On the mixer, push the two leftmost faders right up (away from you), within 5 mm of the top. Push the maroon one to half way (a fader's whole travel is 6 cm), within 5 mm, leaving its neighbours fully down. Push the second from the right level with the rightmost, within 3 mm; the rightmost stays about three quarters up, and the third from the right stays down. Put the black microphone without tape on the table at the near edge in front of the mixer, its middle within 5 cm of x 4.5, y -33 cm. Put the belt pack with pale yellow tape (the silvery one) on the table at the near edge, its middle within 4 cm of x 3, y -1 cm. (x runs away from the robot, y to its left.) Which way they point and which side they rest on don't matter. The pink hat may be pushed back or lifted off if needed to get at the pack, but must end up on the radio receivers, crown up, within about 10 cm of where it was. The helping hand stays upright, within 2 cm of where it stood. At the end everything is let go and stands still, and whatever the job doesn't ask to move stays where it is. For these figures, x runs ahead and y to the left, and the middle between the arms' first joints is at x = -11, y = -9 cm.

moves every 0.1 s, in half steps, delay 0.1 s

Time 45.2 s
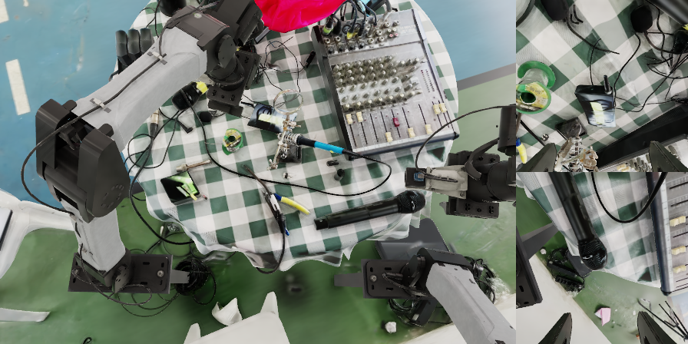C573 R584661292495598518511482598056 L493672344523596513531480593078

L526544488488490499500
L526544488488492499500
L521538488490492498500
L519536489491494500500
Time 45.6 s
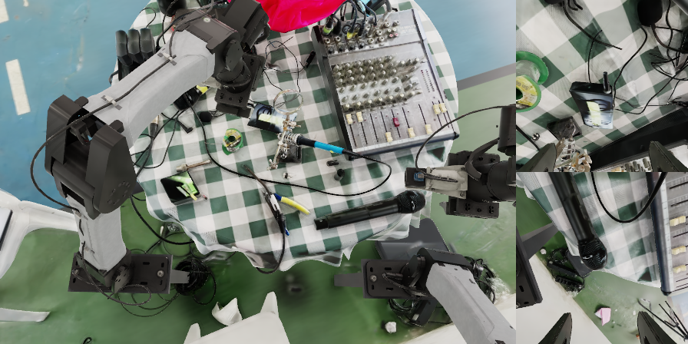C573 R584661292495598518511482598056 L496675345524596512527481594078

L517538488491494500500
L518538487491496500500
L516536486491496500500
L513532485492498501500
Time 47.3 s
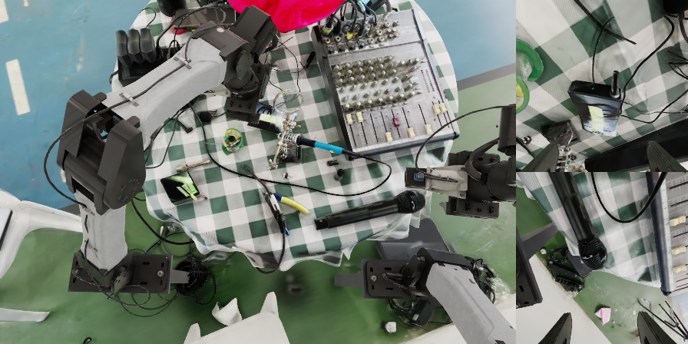C573 R584661292495598518512482598056 L500684344525596509523485596071

L512544492494498501500
L515534500
L515532500499498498500
L511532500
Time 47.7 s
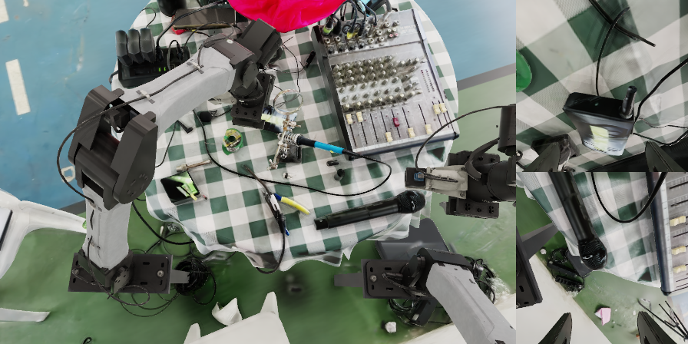C573 R584661292495598518512482598056 L502691343525597507522488597071

L509526500
L510522502
L507514501
L507512501
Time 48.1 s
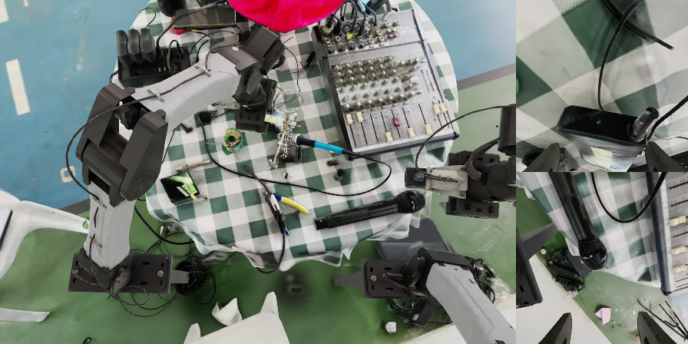C573 R584661292495598518512482598056 L503695343524597506522489597071

L507512501
L508514503
L507516501
L505514502
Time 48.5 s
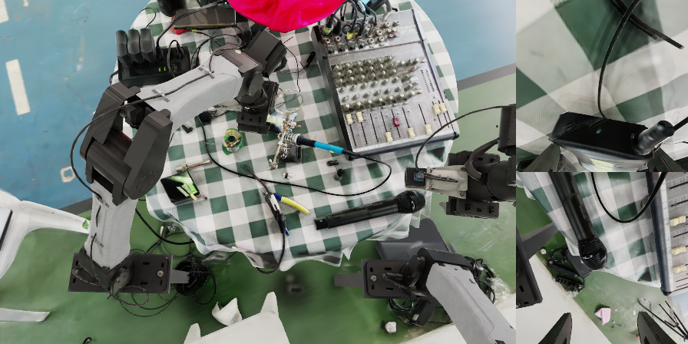C573 R584661292495598518512482598056 L504698343525597506522488597071

L503508503
L503504503
hold
hold
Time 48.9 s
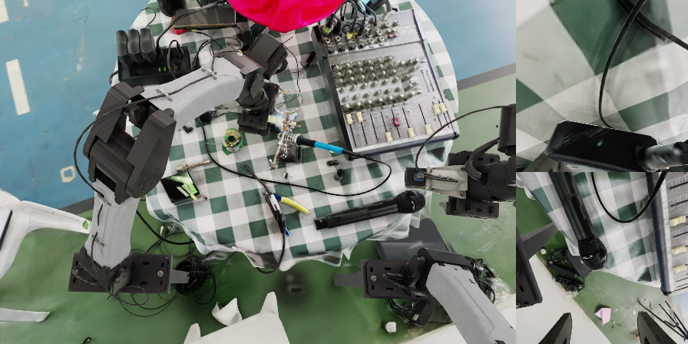C573 R584661292495598518512482598056 L504699343525597506522489597071

hold
hold
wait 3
L501498502500500500460
L498498501500500500460
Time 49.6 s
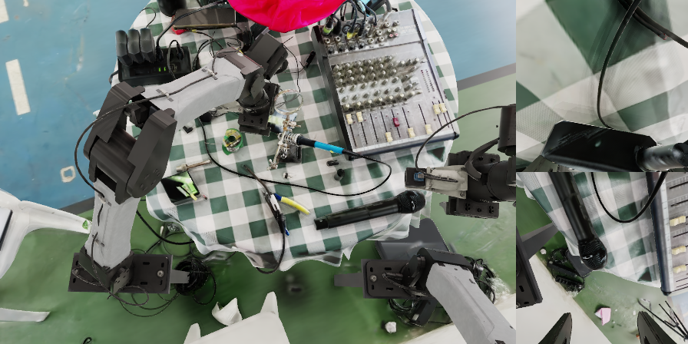C573 R584661292495598518512482598056 L505699343525597506522488597053

L501498502500500500460
L499498503500500500460
L501498502500500500460
hold
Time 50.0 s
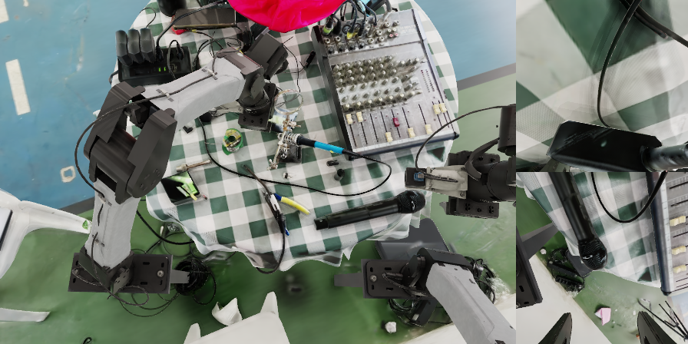C573 R584661292495598518512482598056 L505699343525597506522489597053

hold
hold
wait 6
L493482510
L486466517
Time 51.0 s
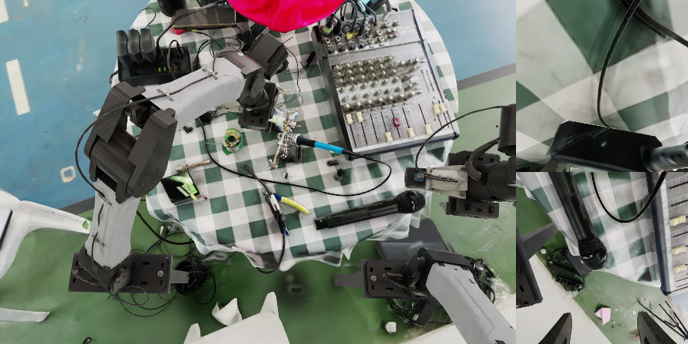C573 R584661292495598518512482598056 L505699343524597505522489597053

L472448526
L464434532506502495490
L443426530506504495490
L435412525509508491490
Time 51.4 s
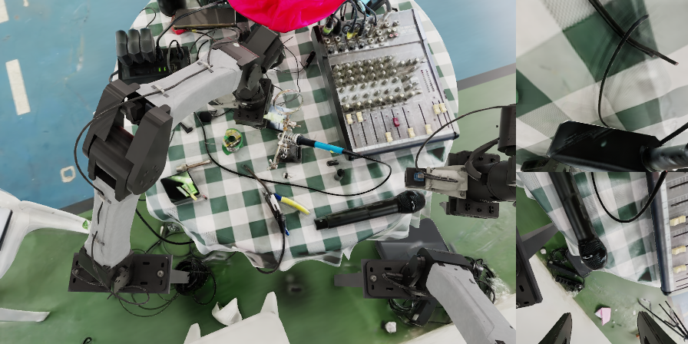C573 R584661292495598518512482598056 L497696344520598500521496598053

L433388517513516490490
L433370506516522486490
L431364487516530486490
L431368474516536486490
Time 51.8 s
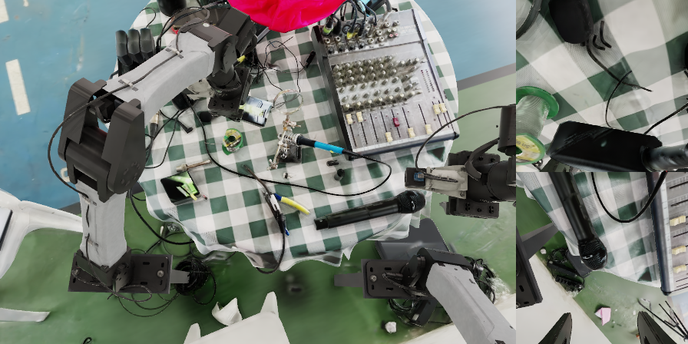C573 R584661292495598518512482598056 L486685344521598499527495596053

L455402479515530489490
L479436488513520490490
L492466493507512492490
L494474492506508493490
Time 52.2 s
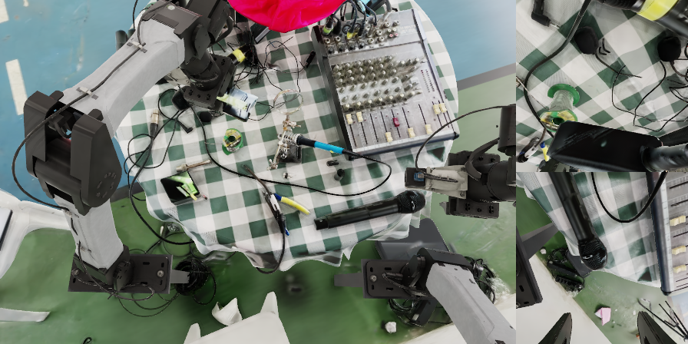C573 R584661292495598518512482598056 L481676343524597500536491593053

L494474492506506495490
L494474492505504496490
L494476492505502496490
L496480495
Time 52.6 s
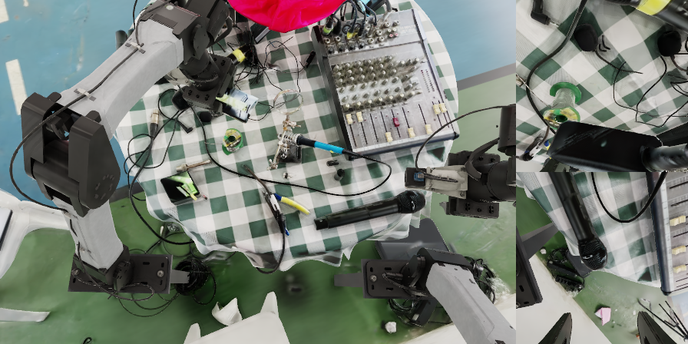C573 R584661292495598518512482598056 L481673342526597501538489592053

L497490497
L495500498
L497504499
hold
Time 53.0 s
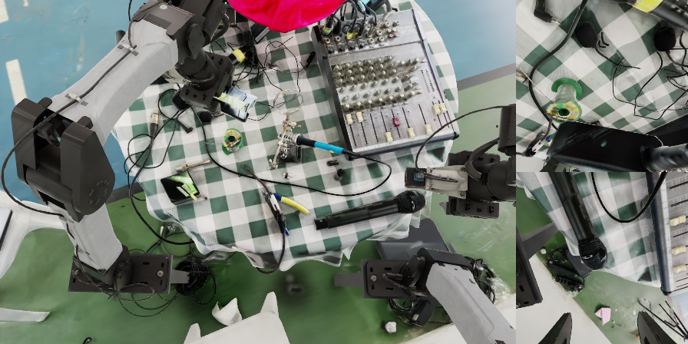C573 R584661292495598518512482598056 L481672342526596501538488592053

hold
hold
L502500471500516500490
L504502441500530500490
L508500420500542500490
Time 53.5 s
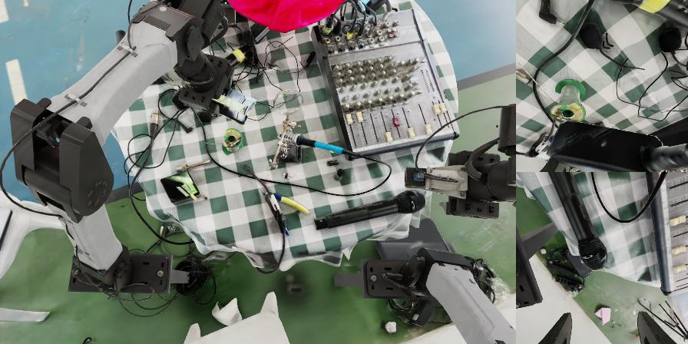C573 R584661292495598518512482598056 L479673338525597499542490590053

L515494412504550498490
L520496408503554497490
L517498407501554497490
L516500409501554497490
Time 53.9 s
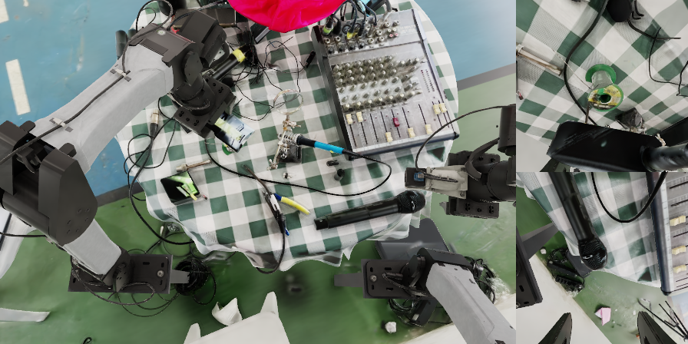C573 R584661292495598518512482598056 L480672324525596494562489577053

L515502408502554499490
L514506410502554499490
L513508411502554499490
L512522420500550500490
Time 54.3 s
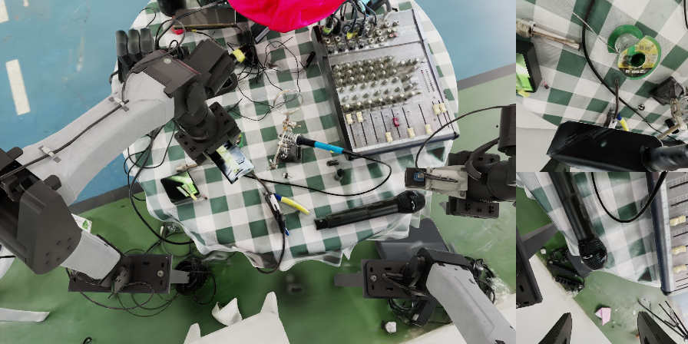C573 R584661292495598518512482598056 L482673307523596487582488555053

L512532424500546500490
L512552433498530501490
L517564444501518497490
L514548463499508498490
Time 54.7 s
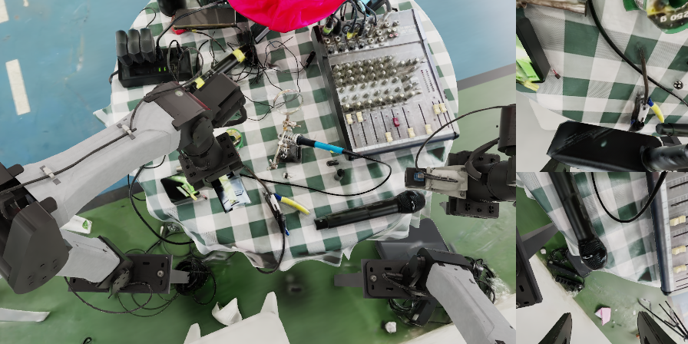C573 R584661292495598518512482598056 L483680298521596484590488542053

L510550469
L514552478
L513556475
L509550476
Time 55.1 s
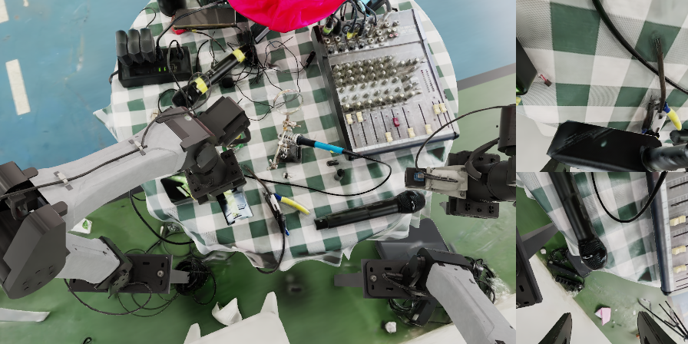C573 R584661292495598518512482598056 L484689294522596484591486540053

L507544481
L506540484
L506538484495500504490
L506536484495500504490
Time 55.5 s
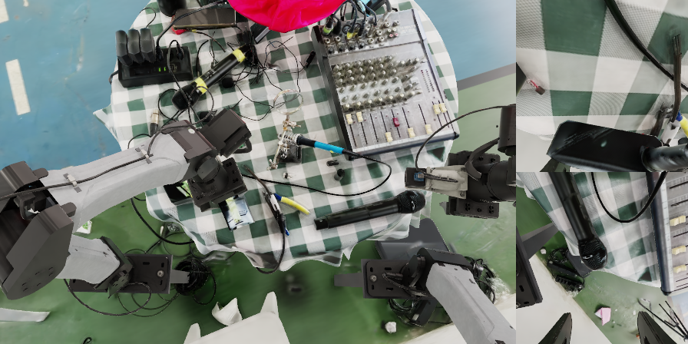C573 R584661292495598518512482598056 L485692293523596485590485540053

L505538487494500507490
L504538489494498507490
L502538490496498506490
L502536490496500506490
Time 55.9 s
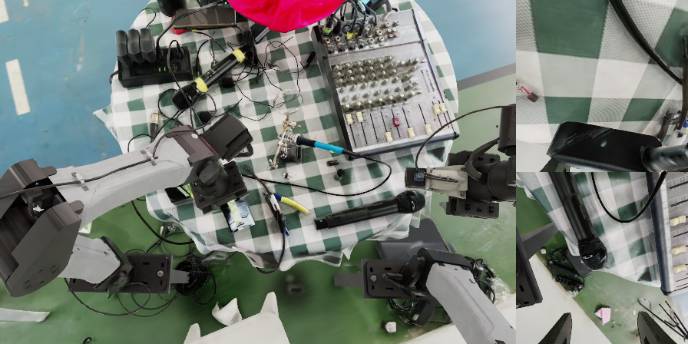C573 R584661292495598518512482598056 L485695292523596485590485540053

L500530491494500507490
L501526493494500507490
L501522493496500506490
L503520492495500504490
